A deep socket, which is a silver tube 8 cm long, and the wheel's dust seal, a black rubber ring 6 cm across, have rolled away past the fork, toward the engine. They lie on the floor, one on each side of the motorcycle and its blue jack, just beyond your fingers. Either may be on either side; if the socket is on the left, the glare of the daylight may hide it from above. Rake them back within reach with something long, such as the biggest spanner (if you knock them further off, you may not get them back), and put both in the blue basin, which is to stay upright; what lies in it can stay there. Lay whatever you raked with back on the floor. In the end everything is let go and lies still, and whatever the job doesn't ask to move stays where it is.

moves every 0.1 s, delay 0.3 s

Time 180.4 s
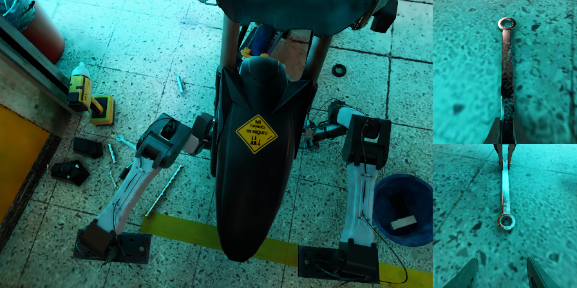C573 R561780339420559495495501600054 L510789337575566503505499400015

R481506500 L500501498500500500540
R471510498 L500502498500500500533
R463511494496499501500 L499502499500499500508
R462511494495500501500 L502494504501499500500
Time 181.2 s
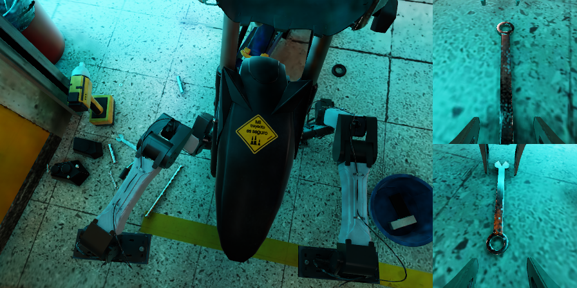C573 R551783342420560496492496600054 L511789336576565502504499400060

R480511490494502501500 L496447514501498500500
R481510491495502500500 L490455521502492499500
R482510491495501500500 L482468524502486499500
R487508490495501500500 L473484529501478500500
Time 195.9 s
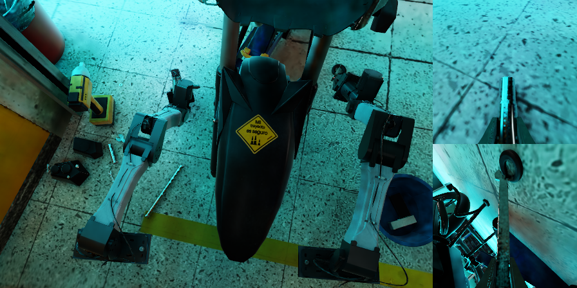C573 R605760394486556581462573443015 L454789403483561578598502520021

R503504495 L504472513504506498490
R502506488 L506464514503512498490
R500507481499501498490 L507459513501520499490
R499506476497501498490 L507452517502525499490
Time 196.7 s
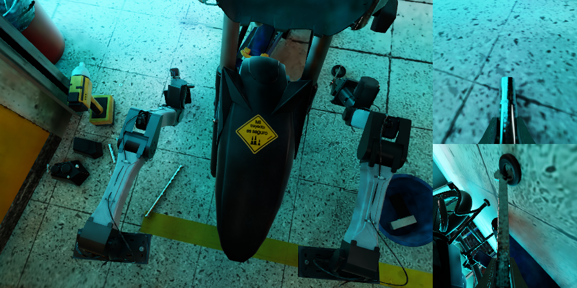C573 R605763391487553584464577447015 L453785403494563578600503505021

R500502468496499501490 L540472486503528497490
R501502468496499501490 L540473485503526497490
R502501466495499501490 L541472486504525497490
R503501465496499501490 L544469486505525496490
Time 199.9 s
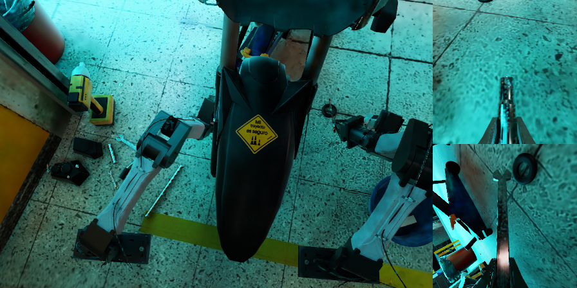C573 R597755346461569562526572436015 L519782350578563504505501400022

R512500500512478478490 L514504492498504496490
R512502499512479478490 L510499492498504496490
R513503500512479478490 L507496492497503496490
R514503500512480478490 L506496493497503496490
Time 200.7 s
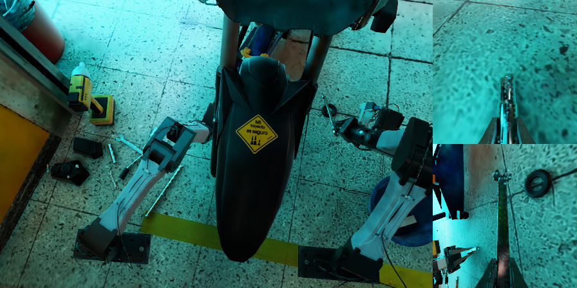C573 R599758346461572557572563470015 L523789349578563502502501400022

R511507493513482479490 L506496493497503497490
R510507492514482479490 L505496494498503497490
R509508491514483480490 L505496494498503497490
R509508490514483481490 L505496493498503497490
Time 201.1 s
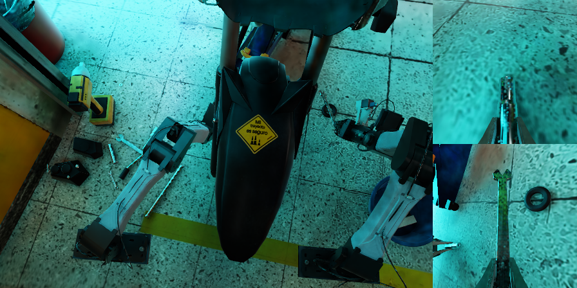C573 R601759347464572560585551490015 L523789349578562502502501400022

R509508490515484482490 L505496493498503497490
R508507490516484482490 L505496493498503497490
R506507490517484484490 L505496493498503497490
R504507490517484485490 L505496493498503497490
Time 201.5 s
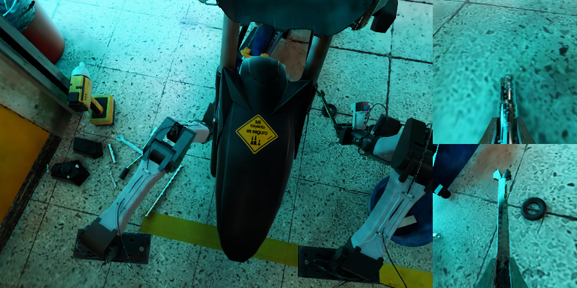C573 R602762347467569565594531515015 L523789349578562502502501400022

R498509493514487488490 L504497494498502497490
R493510496511490491490 L503497496498502498490
R490509498508492494490 L502498498
R490507499504495497490
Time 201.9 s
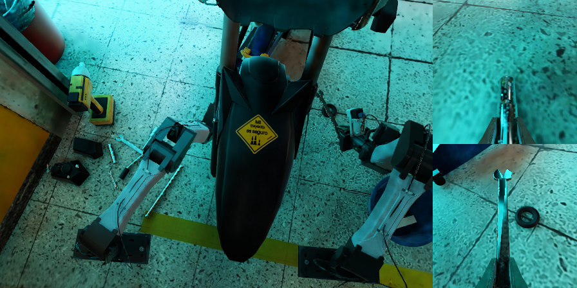C573 R604765346469563571594513530015 L523788348579562501501500400022

R490503502503496498490
R491499505503497499490
R493498507503498499490
R495499508503499499490
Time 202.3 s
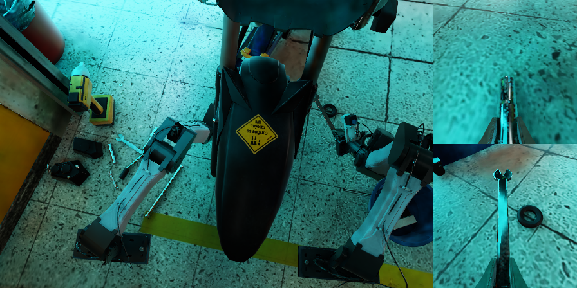C573 R602770345468559574593504537015 L524788347580560499499499400022

R496499508
R497498507
R500497506
R502495505
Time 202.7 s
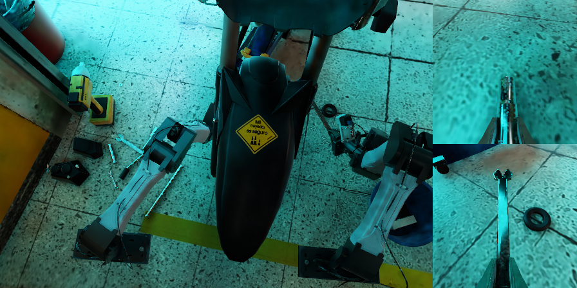C573 R599772346467559574592503540015 L524787347580560499499499400022

R503494505
R503494505
R503494505
R503494505
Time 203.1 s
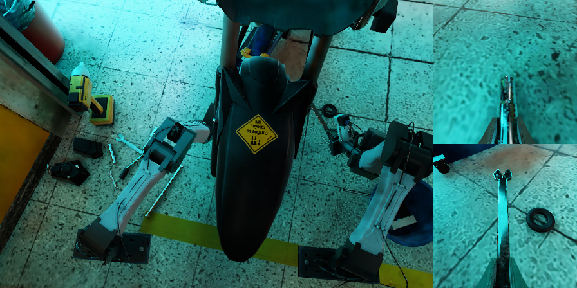C573 R598773346466559574592503540015 L524788347580560498499498400022

R503494505
R503494505
R503494504
R503494504
R502495504
R502495503
R502495503
R502495503
R502495503
R502495503
R502495503
R502495503
R502495503
R502496503
R502496503
R501496503
R501496503
R494502503501503500490 L499500500500499500540
R487508504502506500490 L500500500500500500540
R478519500500509501490 L499500500500500500538
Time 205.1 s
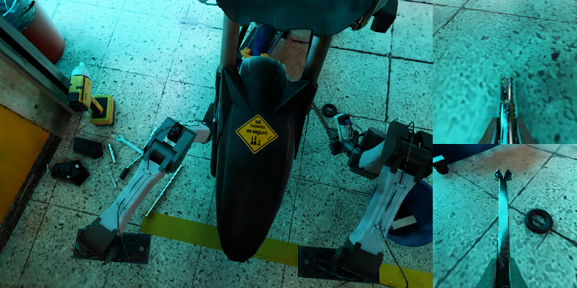C573 R598772347467558574592502539015 L524788347580560498499498400022

R472534491495511504490 L500500500501500500511
R477542486492512504490 L499500500501500500505
R486542487492512503490
R497537491494510502490 L502491505502499499500
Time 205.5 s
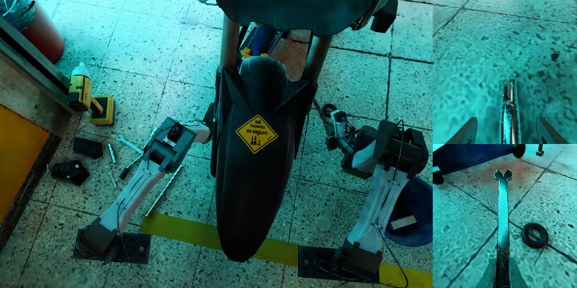C573 R595771352472552581593496536015 L524788347580560498499498400067

R503530497496507501490 L505483509504499498500
R505524499498505500490 L497476510503500499500
R504522498499503500490 L489469510502500500500
R502517496 L480465509501499501500
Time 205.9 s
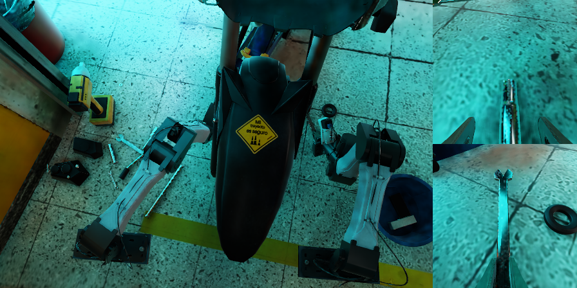C573 R588782349476556579596500529015 L524788347580560498499498400070

R501512495 L475460512503498500500
R501507496498501500540 L469463513504494500500
R501506496498501500540 L466469510505492501500
R501507495498501500533 L466476505504491502500
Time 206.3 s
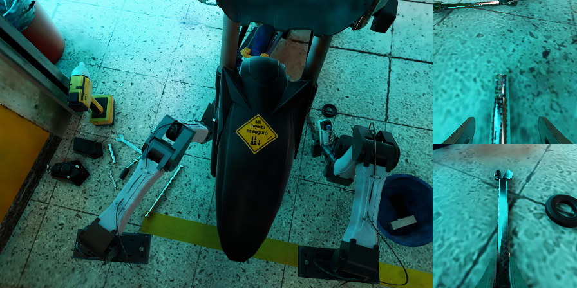C573 R589788349478556580596501526015 L521785345579561496499494400070

R500507494497501500507 L465479504504490503500
R502499499499501499500 L464478506504489504500
R504491505501501499500 L463477508504488504500
R504480504 L463474510504488504500
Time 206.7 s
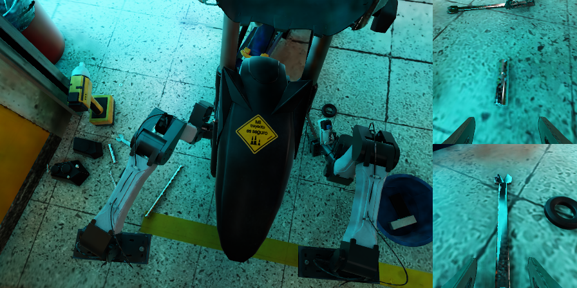C573 R589788350478555580596500526056 L512780344579561500504495400070

R505469502 L464473510504487505500
R507460502498502499500 L464472510504487505500
R509459501496503499500 L464471510504487505500
R514468506492509498509 L470482511504489504500
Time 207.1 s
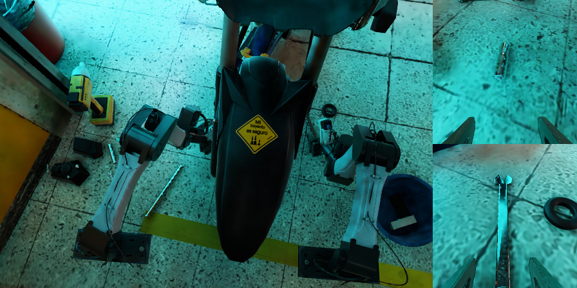C573 R589786350478555580596500526059 L499778341576564507514494401070

R519478512488514497509 L477493512504491504500
R525488517486519496511 L485496510504494503500
R525491523486521496508 L489496506503495503500
R527490529488522495511 L490496504502496503500
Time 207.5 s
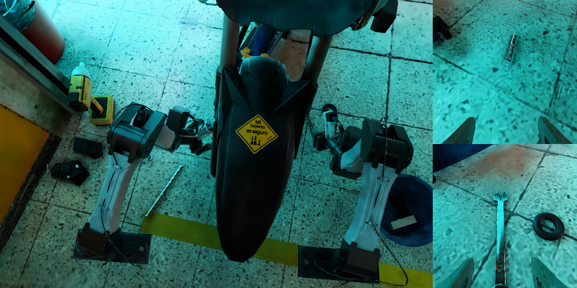C573 R591775351480560578597502523065 L491774341573566515524495403070

R529488530488523495508 L490496504502496503500
R530487531488523496511 L490496505502496503500
R531487531489523497507 L491496504502497503500
R524486524495517496500 L491495504502497503500
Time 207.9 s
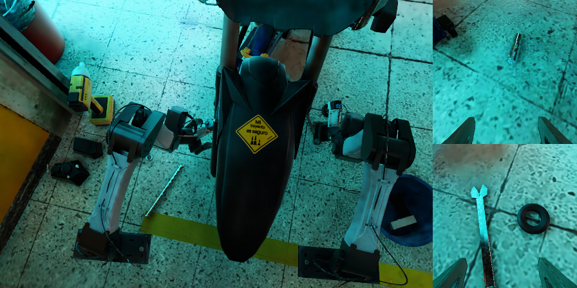C573 R596775355492573568600504508078 L490774342573566517525496403070

R519494520497513497500 L491495504502497502500
R513507510495510498500 L491495504502497502500
R511513509494509498500 L491495504502497502500
R507519501494507499500 L491495504502497502500
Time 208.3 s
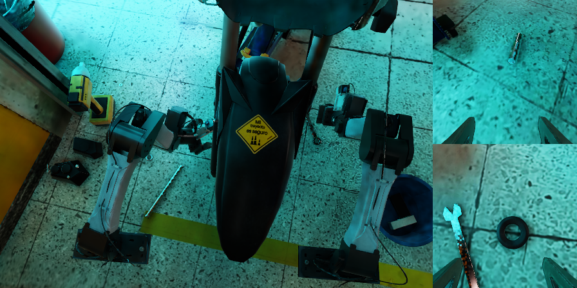C573 R603773365505581558599502487087 L490774342573567517526496403070

R504526493493505499500 L491496504502497503500
R503526491494503499500 L493494506502497502500
R502524492495502498500 L496492507503498501500
R502523493495502498500 L498491507503499501500
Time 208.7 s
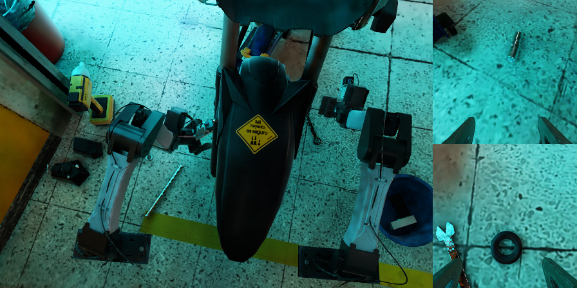C573 R606772372510582557598502481087 L489774342572567517526496404070

R502522494495502498500 L499491507503499501500
R502522494495502499500 L499491508503499500500
R501520492495502499500 L499491507503499500500
R501517490495502499500 L499491507503499500500
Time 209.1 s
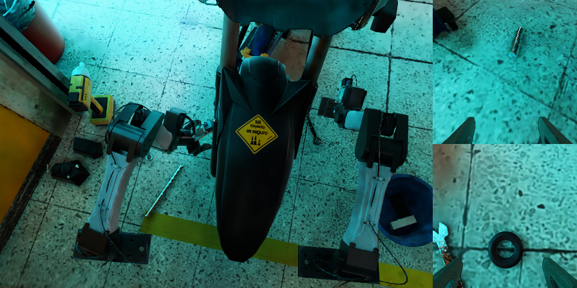C573 R607775372510582556598502480088 L488775341571568517527496404070

R501515489495501499500 L500491507503499500500
R501514490495501499500 L499491507503499500500
R501514490495501498500 L499491507
R501514490495501498500 L499491507
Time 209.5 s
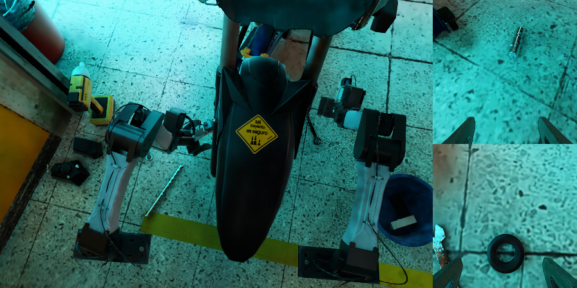C573 R607777373510582556598502479088 L487775341571568518528496404070

R501514490496501498500 L499491507
R501514490496501499500 L499491506
R501514490495501499500 L500491506
R501514490495501499500 L501493506
R501514490496501498500 L500496504
R501514490496501498500 L500496503
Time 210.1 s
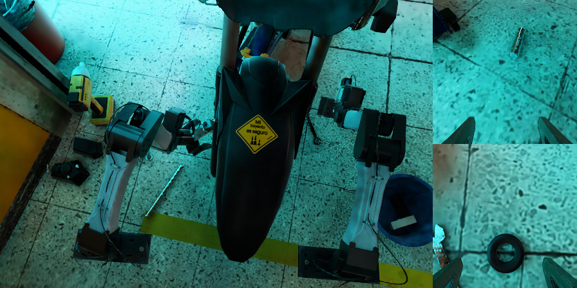C573 R607777373510582556598502479088 L487774342571568518528497404070

R501515489495501499500 L500496503
R501515489495501499500 L500496503
R501515489495501499500 L500496503
R501514490496501498500 L500496503
R501514490496501498500 L500496503
R501515489495501499500 L500497503
R501515489495501499500 L500498502
R501515489495501499500
R501514490496501498500
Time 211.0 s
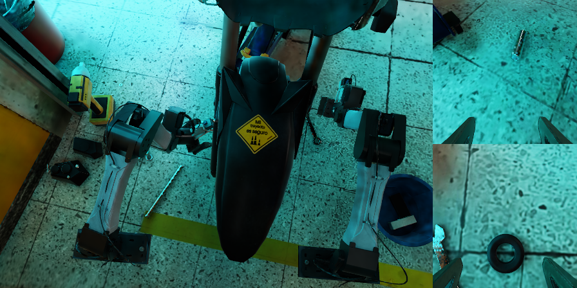C573 R607777373510582556598502479088 L487773343571568519528498404070

R501515490496501498500
R501523491495501499500
R502530492495501499500
R501530491495501499500
R501530489495501499500
R502526491496501498500
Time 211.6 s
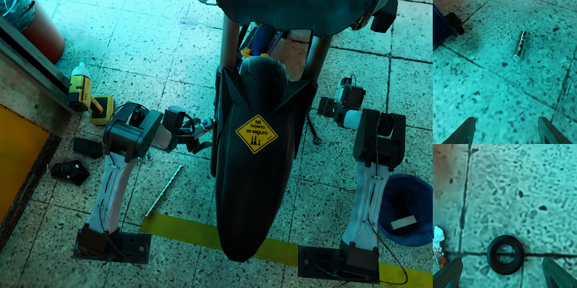C573 R607777373510582556598502479088 L487773343571568520528498404070

R502524493496501498500
R502522493496501498500
R502519493496501498500
R502520492496501498500
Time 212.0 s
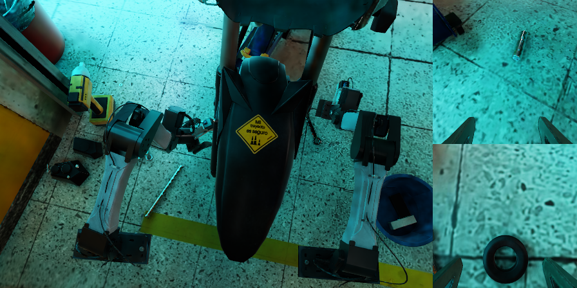C573 R607784373510583555598502479088 L487773343571568520528498404070

R502521491496501498500
R502523490496501499500
R502522489495501499500
R502518490496501498500
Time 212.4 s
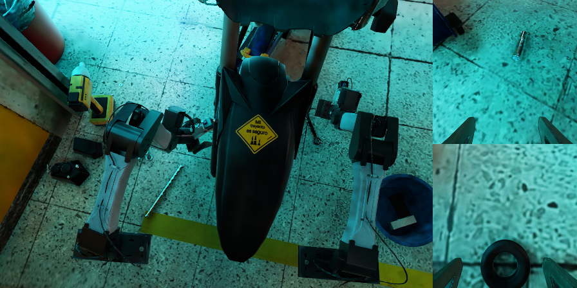C573 R607785374510582556598502479088 L487773343571568520528498404070

R502515490496501498500
R502514490496501498500
R502513490496501498500
R502514490496501498500
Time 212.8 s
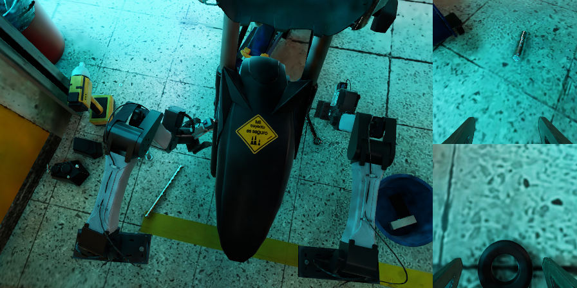C573 R607788374510583556598502479088 L487773343571568520528498404070

R502513490496501498500
R502513490496501498500
R502513490496501498500
R502513490496501498500
R502513490496501498500
R502512491496501499500
R501509493497501499500
R500507495
R500507494
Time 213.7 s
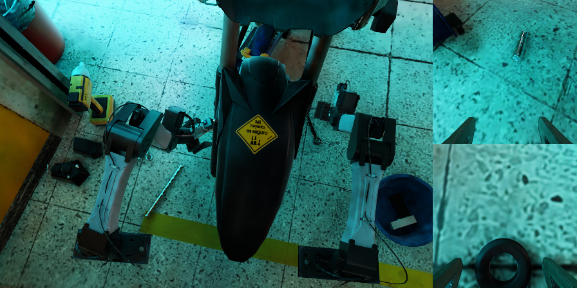C573 R608789374511583555598501478088 L487773343571568520528498404070

R500507494
R499507494
R499507494
R499507494
R500507494
R499507494
R500507494
R500507494
R499507494498500500460
R499507494498500500460
R500508494498500500460
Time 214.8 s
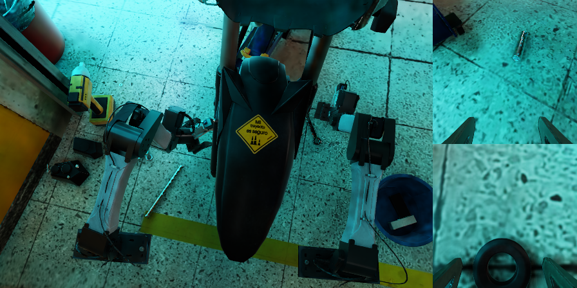C573 R608789374512583554598500478088 L487773343571568520528498404070

R500508493498500500460
R500508494498500500460
R500508493498500500460
R500508493
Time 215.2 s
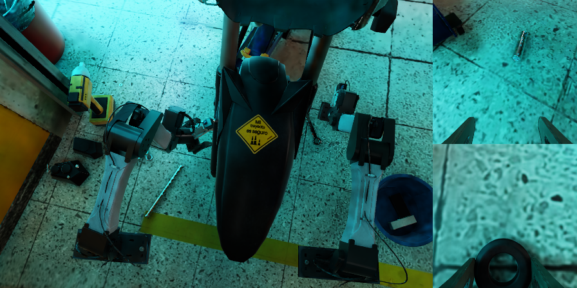C573 R608789374512583554598500478059 L487773343571568520528498404070

R500509493
R501500499499500500490
R502490505501500499490
R503479506
R503467507500500500490
R505458503499500500490
R507448502500499500490
R513446497503499499490
R516450491505498499490
